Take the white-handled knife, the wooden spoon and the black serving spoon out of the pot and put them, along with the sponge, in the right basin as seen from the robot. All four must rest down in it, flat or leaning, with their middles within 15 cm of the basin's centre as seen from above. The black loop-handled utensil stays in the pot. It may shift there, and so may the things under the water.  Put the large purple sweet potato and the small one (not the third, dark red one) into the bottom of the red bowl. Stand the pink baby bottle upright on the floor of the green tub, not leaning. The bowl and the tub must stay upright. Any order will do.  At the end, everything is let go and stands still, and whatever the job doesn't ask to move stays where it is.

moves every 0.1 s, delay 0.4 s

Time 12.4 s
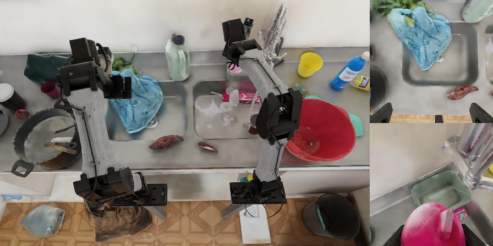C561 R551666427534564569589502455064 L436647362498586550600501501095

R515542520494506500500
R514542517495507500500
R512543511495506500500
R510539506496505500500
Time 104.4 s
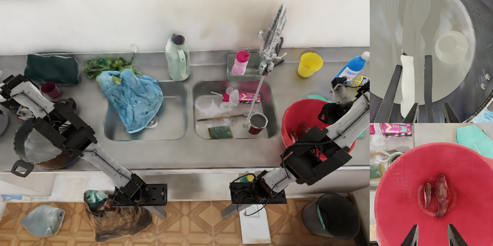C561 R616671347500593536600501499037 L363694356491600501508500600031

hold
L500515500500501497500
L499526500500502494500
L500533500500502493500
L501534501501502494500
L503528503502503496500
L502521505503503498500
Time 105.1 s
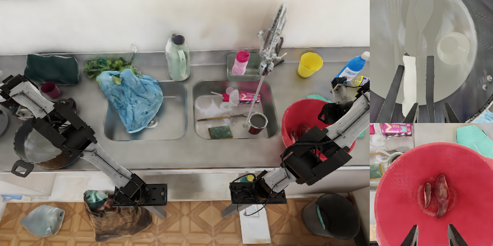C561 R616671347500593536600501499037 L363696355492600499507501600031

L500517505503503499500
L501515504503503498500
L502515503502503498500
L502514503502503498500
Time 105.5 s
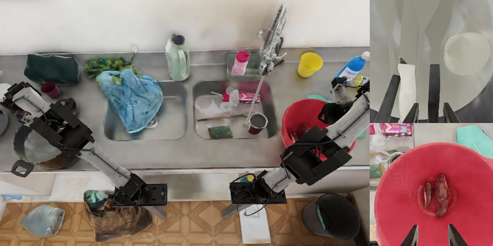C561 R616671347500593536600501499037 L363705354496600498506502600031

L503514503502503498500
L503515503502503498500
L503514502501502498500
L503511502501502498500
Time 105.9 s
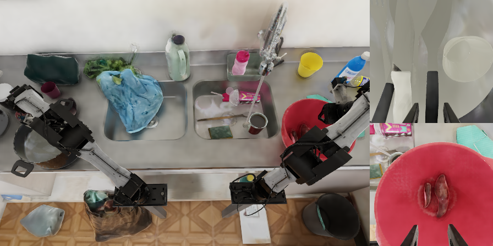C561 R616671347500593536600501499037 L362708354496600499507502600031

L503508502501502498500
L504506501501502499500
L504505501502502499500
L504505501501502498500
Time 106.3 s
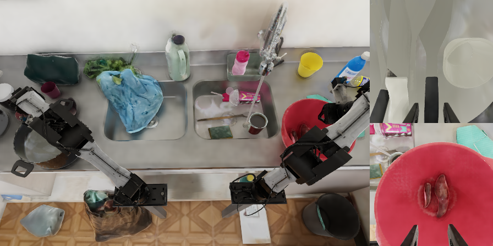C561 R616671347500593536600501499037 L362710355496600499507501600031

L503502502502502499500
L501499503
L500499502
hold
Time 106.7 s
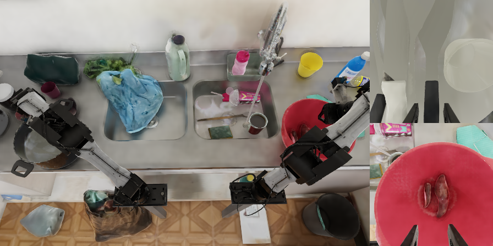C561 R616671347500593536600501499037 L362712355497600499507501600031

L500498500
L500498499
L500498499
L500498499
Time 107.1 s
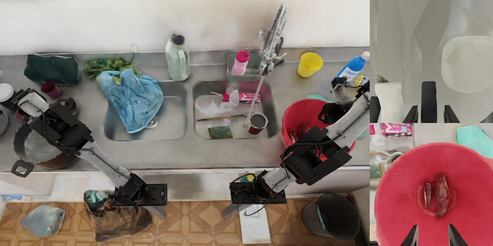C561 R616671347500593536600501499037 L363713355498600500509500600031

L500498499
L500498500
L500497500
L500497500
L499497500
L499497500500500501492
L499497501500500501492
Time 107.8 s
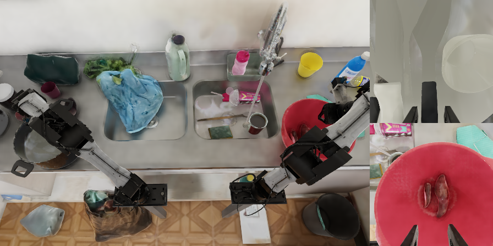C561 R616671347500593536600501499037 L363713355498600500509500600031

L499497500500500501484
L499497500500500501485
L499497500500500501488
L499497501500500501490
L499497500500500501495
L499497500500500501495
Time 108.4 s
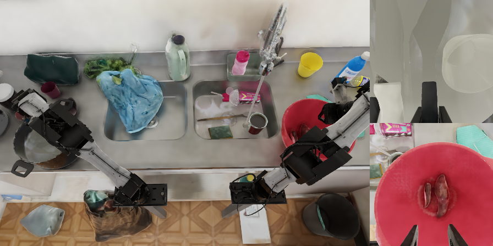C561 R616671347500593536600501499037 L363713355498600500509500600016

L509483499500500502495
L519468498
L526455497500500506490
L528451498500500508490
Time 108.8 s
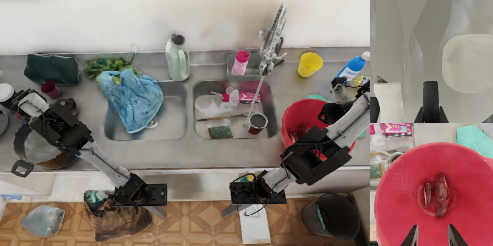C561 R616671347500593536600501499037 L363713355498600500509500600013

L528454497499499510490
L524459496498498511490
L520461494498497513490
L517461494498497515490
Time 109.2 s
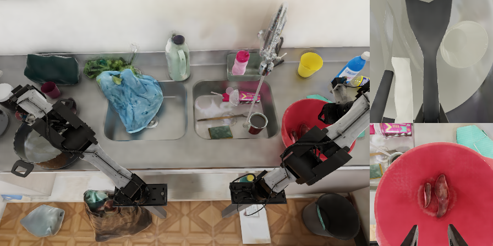C561 R616671347500593536600501499037 L367702354493600502510498600013

L511475495498497510490
L504491496497497506490
L499506497496497501490
L497511499496497499490
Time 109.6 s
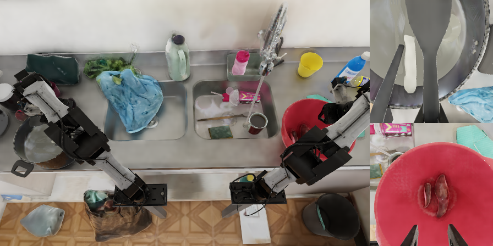C561 R616671347500593536600501499037 L376683354477597505511498599013

L498511500496498499490
L498511501497498499490
L498511502497499499490
L498510501
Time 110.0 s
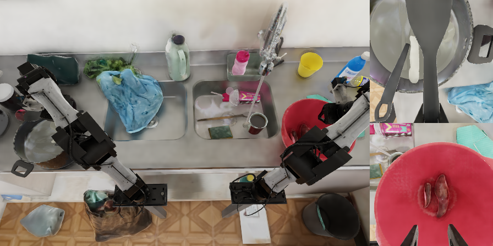C561 R616671347500593536600501499037 L378678354471596505511498599013

L498508501
L499504501
hold
hold
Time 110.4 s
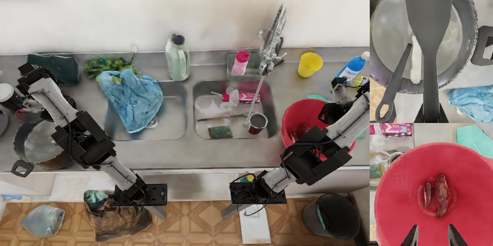C561 R616671347500593536600501499037 L377679353471596502509500600013

hold
L514502504501507501490
L529504507501514502490
L531501508501515502490
L533491511504519505490
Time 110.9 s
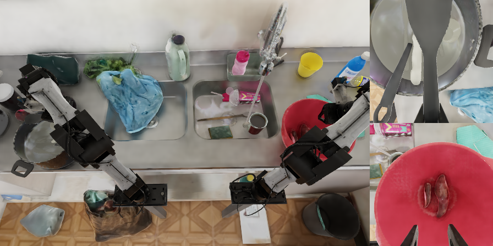C561 R616671347500593536600501499037 L377681353472596501509501600013

L532487513507520506490
L527490509506518505490
L531491510505519505490
L533493513506521505490
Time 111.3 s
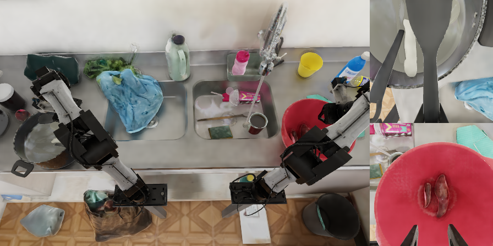C561 R616671347500593536600501499037 L385686355474597501519504598013

L529494510505518504490
L532493512505520504490
L534493514506521504490
L529494511506518503490
